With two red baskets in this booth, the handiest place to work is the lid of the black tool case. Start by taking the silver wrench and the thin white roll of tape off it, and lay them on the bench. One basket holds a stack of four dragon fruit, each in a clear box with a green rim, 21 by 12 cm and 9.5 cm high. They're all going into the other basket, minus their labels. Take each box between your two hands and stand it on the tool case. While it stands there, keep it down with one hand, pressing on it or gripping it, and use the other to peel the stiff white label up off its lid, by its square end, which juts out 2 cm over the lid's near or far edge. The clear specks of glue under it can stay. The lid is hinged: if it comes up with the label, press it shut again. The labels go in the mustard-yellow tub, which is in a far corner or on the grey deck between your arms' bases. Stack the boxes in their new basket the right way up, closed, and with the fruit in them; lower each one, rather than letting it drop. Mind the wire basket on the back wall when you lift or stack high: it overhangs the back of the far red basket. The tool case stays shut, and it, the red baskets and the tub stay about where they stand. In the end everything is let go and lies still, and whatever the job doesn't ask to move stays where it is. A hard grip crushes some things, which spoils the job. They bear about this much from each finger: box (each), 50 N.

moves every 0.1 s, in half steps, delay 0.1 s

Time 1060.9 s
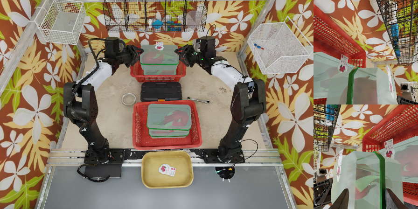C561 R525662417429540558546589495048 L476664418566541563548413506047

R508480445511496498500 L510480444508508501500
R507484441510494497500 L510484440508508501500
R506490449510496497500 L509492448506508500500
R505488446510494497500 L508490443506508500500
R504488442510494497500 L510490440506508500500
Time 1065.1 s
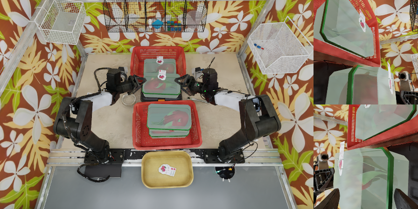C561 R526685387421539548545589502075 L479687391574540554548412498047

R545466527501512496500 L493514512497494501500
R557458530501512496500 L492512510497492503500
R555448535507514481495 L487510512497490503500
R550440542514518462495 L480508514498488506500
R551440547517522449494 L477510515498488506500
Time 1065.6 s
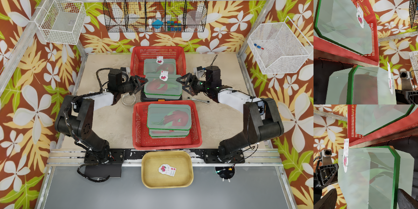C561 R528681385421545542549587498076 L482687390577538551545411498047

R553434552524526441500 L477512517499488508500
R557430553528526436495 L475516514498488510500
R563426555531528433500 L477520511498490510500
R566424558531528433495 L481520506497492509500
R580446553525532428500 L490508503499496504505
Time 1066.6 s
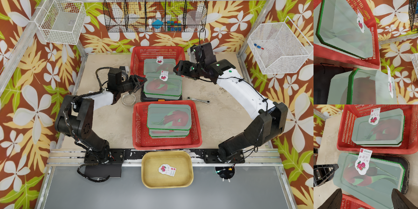C561 R523659387454571553588546514063 L480687392574539554548412497039

R541546568507540430500 L495512496494496500505
R530550573508538439500 L495512496494498500500
R522548579509538446500 L495514496494498500505
R519540582511540453500 L495514496493498502500
R514536584514540456500 L495514496493498502500
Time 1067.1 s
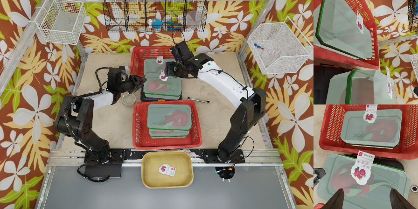C561 R511666391472580554596525513061 L480687392574538555547412497033

R532528574514538462500 L498514495
R532530574514538462500 L498514495
R536528575514538462500 L498514495
R527526578515536465500 L498514495
R533532572513534464500 L498514495
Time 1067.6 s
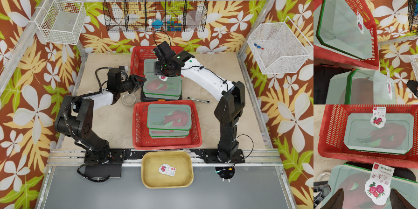C561 R499670397479580556598518512061 L480687392574538555547412497033

R548530565513534464500 L498512495
R559530565513534466500 L500512496
R566528563514534469500 L500512496
R569530562513532471500 L500512496
R569530562513532471500 L500512496
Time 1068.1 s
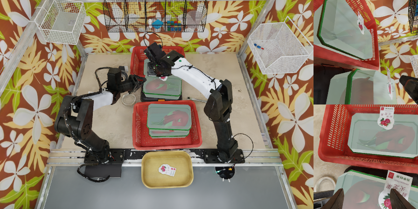C561 R495674399483581556599513511061 L480687392574538555547412498033

R566528563515530471500 L500512496
R564528564515530471500 L500512496
R564528562517530472500 L500512496
R566522563516530474500 L500512496
R569518562516530474500 L500512496
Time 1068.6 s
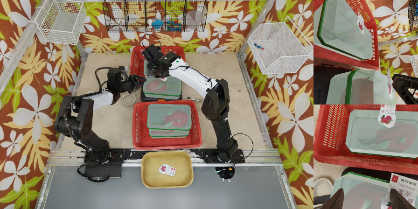C561 R494677399485582555599511510061 L480687392574538555547412498033

R569514562517530477500 L500512496
R569514562517530477500 L500512496
R569512562517530477500 L500512496
R570512560517530477500 L500512496
R565510554515528476500 L500512496
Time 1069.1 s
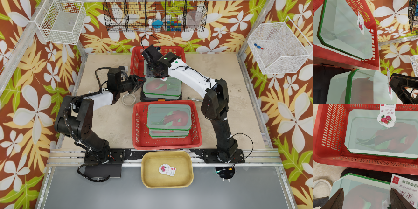C561 R494679401487582556599510508061 L480687392574538555547412498033

R560500546516524480500 L500512496
R551498534513520481500 L500512496
R540496519511514483500 L500512496
R526498510507510486500 L500512496
R519496505506506489500 L500512496
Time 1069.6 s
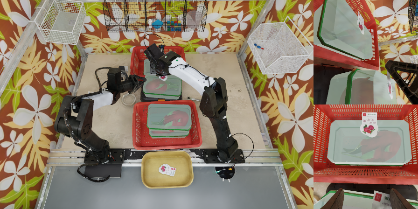C561 R501680407498580560600503499061 L480687392574538555547412498033

R512494502505504493500 L500512496
R504494500 L500512496
R501496498 L500512496
R499496497 L500512496
R496496499 L500512496
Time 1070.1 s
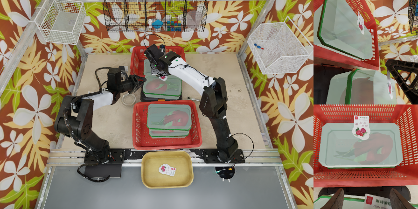C561 R503680408502578562600500497061 L480687392574538555547412498033

R494496498 L500512496
R494496498 L500512496
R494496498 L500512496
R494496498 L500512496
R496498499 L500512496
L500512496
L500512496
L500512496
L496504499497500501514
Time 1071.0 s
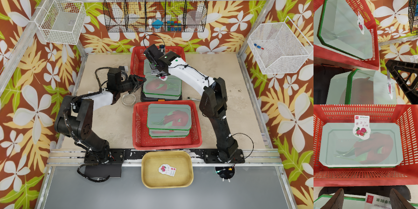C561 R503679407502579562600500497061 L480687392574538555547412498033

L493496502497500501509
L489492502500506500522
L488486504504514500515
L501486498509520499521
L517482494514526497512
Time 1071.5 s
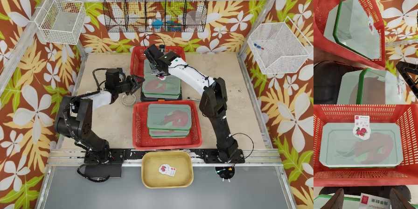C561 R503679407502579562600500497061 L475691392572545554550413506065

L534480494517524495507
L544474497517522494500
L546476498515520495500
L545476500515516495500
L546478498515514495500
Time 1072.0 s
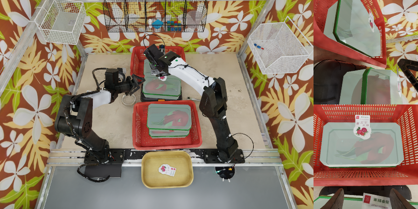C561 R502680407501579562600500498061 L476691391574544552550413503072

L548480498515514495500
L546480498512516496500
L543480494511516493500
L540480496511516493495
L540478496511516493495
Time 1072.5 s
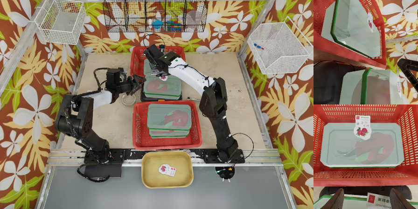C561 R502679407501579562600500498061 L477691392573543553550413502071

L538480495510516495490
L536482494510516495490
L533484493508514495490
L528488493506514496490
L526490493504512495490
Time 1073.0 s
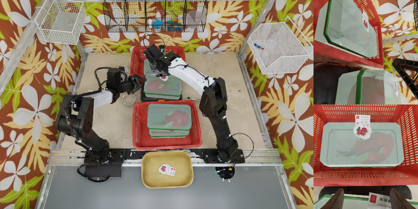C561 R502680407501579562600500498061 L479689392574541553549413498055

L524494492503512497490
L524496492503512497490
L522498491501510498490
L521502491501510498490
L519504490498508499490
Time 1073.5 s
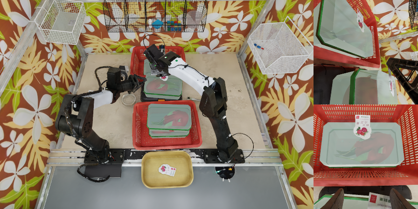C561 R502680407501579562600500498061 L480687392576539552548413495039

L516508491498508499491
L516510491496508500495
L514512490496506500500
L514514490496506500500
L514514490496506500500
L514514490496506500500
L510514491496506500500
L505514491496506500500
L508514490496506500500
L508514490496506500500
L508514490496506500500
L507514492496506500500
L507514492496506500500
L508514490496506500500
L508514490496506500500
L508514490496506500500
L508514490496506500500
L508514490496506500500
L508514490496506500500
L507514492496506500500
L508514490496506500500
L500506496496506500510
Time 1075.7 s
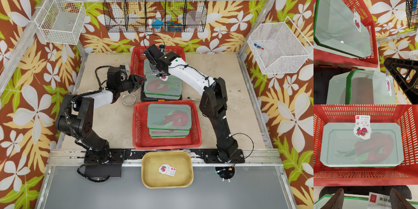C561 R502679407501579562600500498061 L480686392577537552548412493032

L493498502496506500510
L492496499493512489522
L489494500495516479517
L489494494499516468515
L495488490501516462506
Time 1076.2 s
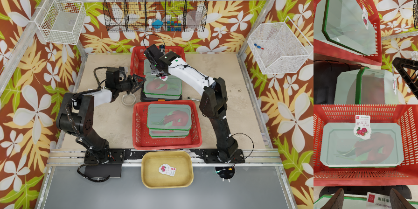C561 R502679407501579562600500498061 L478690392580538547543410500061

L506484489505514468500
L516478491507514475500
L524478492508512484500
L526480493509510488500
L526482493507510492500
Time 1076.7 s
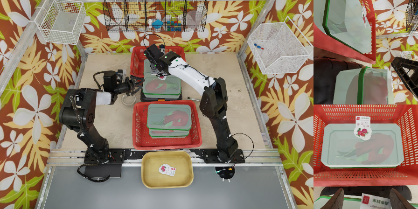C561 R502679407501578562600501498061 L477691391584529546532405501064

L528482493509510493500
L527484495508510495500
L523486496508508495495
L523486496508508495495
L523486496508508496494
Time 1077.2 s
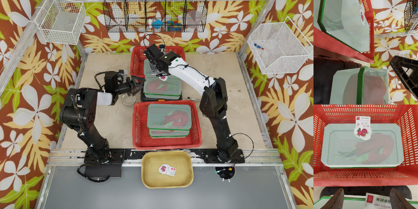C561 R502679407501578562600501498061 L479691391585527546530405500061

L521488495508508496494
L519490494505508498494
L519490494505508498494
L517492494505508498494
L513494494503508497494
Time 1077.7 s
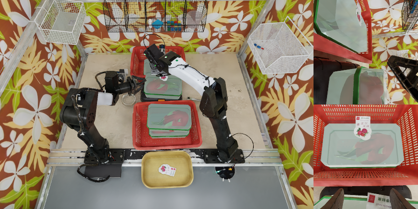C561 R502679407501578562600501498061 L480690391585525546530405498052

L511496493503508499494
L508498495501506498494
L507500494500506500494
L507500494500504500494
L507502494498504499494
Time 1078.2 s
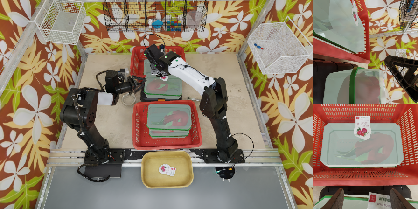C561 R502679407501578562600501498061 L481689392586524546529404496044

L505504493498504499494
L504504495498504499494
L504504495498504499495
L504504495498504499507
L500504494
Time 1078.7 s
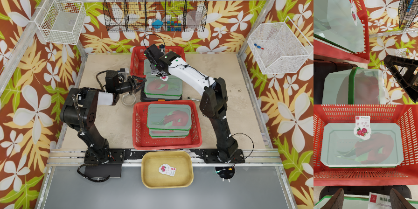C561 R502679407501578562600501498061 L481688392586524545529404495043

L498504495
L498504495
L498504495
L498504495
L498504495
L498504495
L498504495
L500504496
L498504495
L498504495
L498504495
L498504495
L498504495
L498504495
R509502499500506500500 L498504495
R516502497500512500500 L498504495
R522502498500514500500 L498504495
R522498499500514500500 L498504495
R522496498502514501500 L498504495
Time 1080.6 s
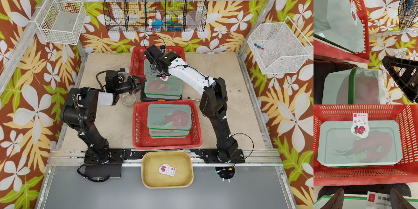C561 R504681407503579561600500494061 L481688392586524545529404495043

R524492498502516501500 L498504495
R527492497502518501500 L498504495
R530492494501518498500 L498504495
R525492495501514498500 L498504495
R522492493501510498500 L498504495
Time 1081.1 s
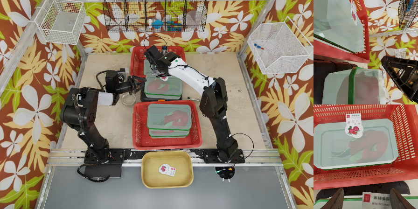C561 R505681407507579561599501488061 L481688392586524545529404495043

R517492494501508498500 L498504495
R517492495 L498504495
R513486499 L498504495
R511484500 L498504495
R508484501 L498504495
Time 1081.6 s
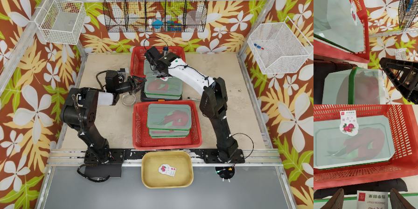C561 R507682406509579560599500485061 L481688392586524545529404495043

R508484501 L498504495
R506486502 L498504495
R504486501 L498504495
R502492501 L498504495
R498498499 L498504495
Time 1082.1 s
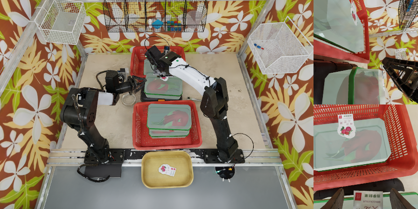C561 R508680406510578561599500484061 L481688392586524545529404495043

L498504495
R497502501 L498504495
L498504495
L498504495
L498504495
L498504495
L498504495
L498504495
L498504495
R500518504 L498504495
R501534509497502501500 L498504495
R501542509 L498504495
R499540508 L498504495
R495532507499500502495 L498504495
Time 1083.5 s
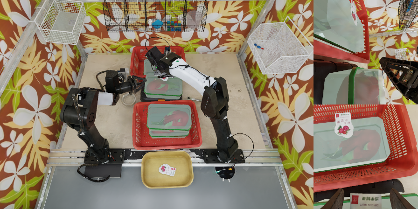C561 R509683407511579561599499483061 L481688392586524545529404495043

R494522504501500503495 L498504495
R494518500499498502490 L498504495
R494518498497498501490 L498504495
R495516496496498500490 L498504495
R495514496495498502490 L498504495
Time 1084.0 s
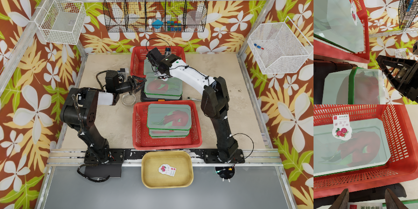C561 R509684408511577562598500482045 L481688392586524545529404495043

R495514496495498502490 L498504495
R498514495496498500490 L498504495
R498514495496498500491 L498504495
R498514495496498500495 L498504495
R500514496496498500495 L498504495
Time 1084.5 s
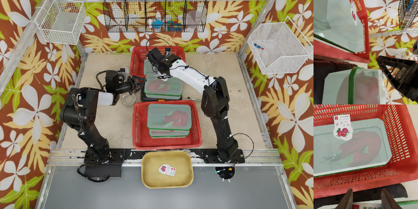C561 R509684408510577563598501482038 L481688392586524545529404495043

R500510496496500499495 L498504495
R500508496494500498505 L498504495
R499494497498500499500 L498504495
R500478500 L498504495
R499464504501500503500 L498504495
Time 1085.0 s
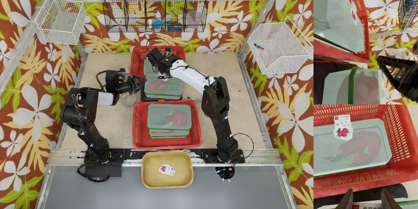C561 R509684408510578562598501483038 L481688392586524545529404495043

R495450507505500504500 L498504495
R494428511511502504500 L497504497
R492408516517502506500 L496504499
R492408521519504507500 L495504502
R491414524523504508500 L494504504
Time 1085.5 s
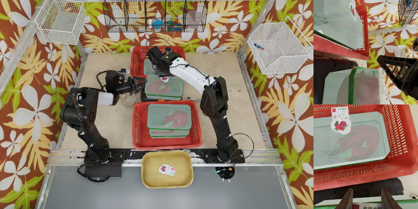C561 R510683406511582556599498484038 L482689390588523542528404494043

R490418526526504510500 L493504506
R490422526526504510500 L493504506499494502500
R490422528526504510500 L494504504
R490422528526504510500 L496504505
R492428527526504510500 L494504504
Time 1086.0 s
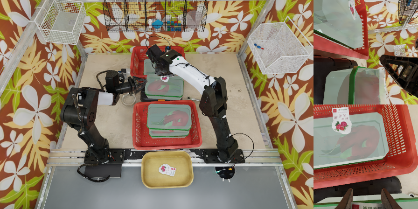C561 R509678408509580560599501483038 L482689390588523542528404496043

R498458512515502506500 L497502503
R505494498 L497502501
R505512493
R503520492493500495500
R503520492493500495500 L497502503
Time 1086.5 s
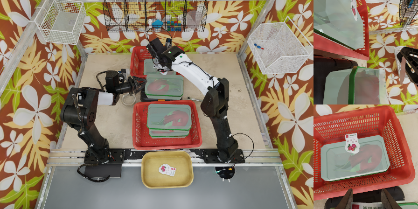C561 R508670410507574567598507482038 L482689390588523542528404496043

R503518492495500496500 L497502503
R505518493495500496500 L497502503
R504514495
hold
hold
hold
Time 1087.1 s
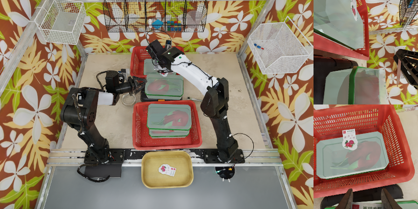C561 R508672409508575565598504482038 L482689390588523542528404496043

R504496472496490499500
R511492442493482495500
R508488445494482498500
R499468440497476501500
R496466435499470504500
R503478418494466500500
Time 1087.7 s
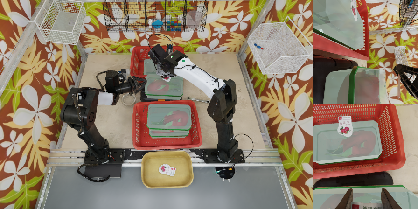C561 R512672398507578562600498491038 L482689390588523542528404496043

R497482439496472500500
R492480442495472502500
R494488436494470500500
R499496416489466496500
R496490435492470499500
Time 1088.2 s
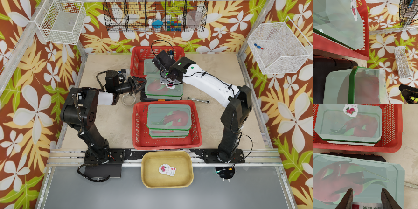C561 R514670383500581558600495507038 L482689390588523542528404496043

R495488432492470499500
R500494425489470496500
R502502409486466493500
R502500426489472494500
R502500426489472496500
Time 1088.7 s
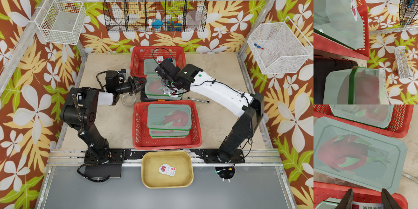C561 R514668368492584554597494524038 L482689390588523542528404496043

R503502422488470493500
R502506407484466492500
R502504426488472493500
R503504424488472493500
R502508420486470493500
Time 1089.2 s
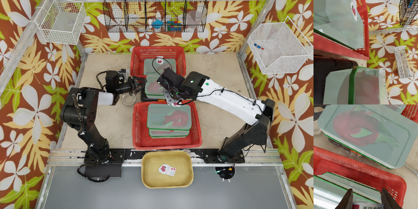C561 R515667355487586549592492539038 L482689390588523542528404496043

R501510404485466490500
R504508427486474493500
R504508425486474493500
R506510421486472493500
R504512403485466490500
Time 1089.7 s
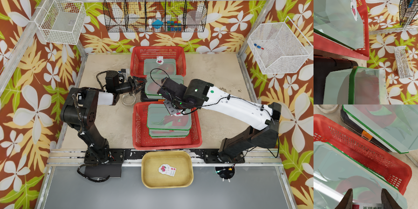C561 R515667340483590541583491555038 L482689390588523542528404496043

R504508425486474493500
R504512427486476493500
R503518422486474491500
R501522404485470490500
R502516426486476493500
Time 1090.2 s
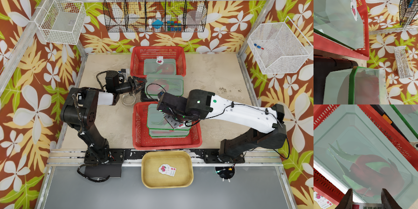C561 R514669323480592533570490570038 L482689390588523542528404496043

R500520430486480493500
R497526427486480493500
R494534408484474492500
R497528428486480493500
R493532433486482493500
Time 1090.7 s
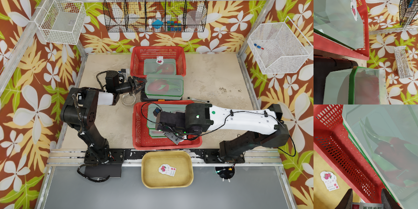C561 R513672309479595524557492582038 L482689390588523542528404496043

R487538431488482493500
R481550418486478491500
R481544435488484493500
R475548440488484493500
R472552436487484495500
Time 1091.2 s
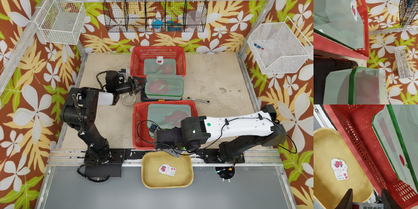C561 R512678297480596518546493588038 L482689390588523542528404496043

R468560424486480493500
R474552439488484493500
R474556443487486495500
R476562444487486495500
R474574437487482495500
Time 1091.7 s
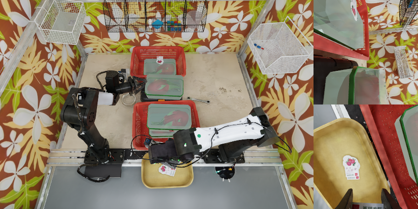C561 R508687287482598512536495593038 L482689390588523542528404496043

R478588445489486494500
R480594456489488496500
R482588468490492498500
R483580477491494501500
R484570479492496504500
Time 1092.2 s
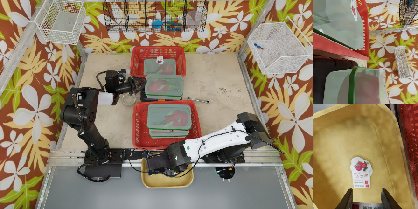C561 R507703281485598509531496595038 L482689390588523542528404496043

R485562482493496502500
R487554484493496502500
R488542485494496500500
R494536487494496500500
R496534488494496498500
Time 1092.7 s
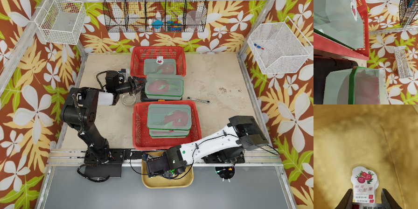C561 R505710280483598508530498595038 L482689390588523542528404496043

R500536489495496496500
R502536490495496496500
R502536490495496496500
R502532490495496496500
R502528490495496496514
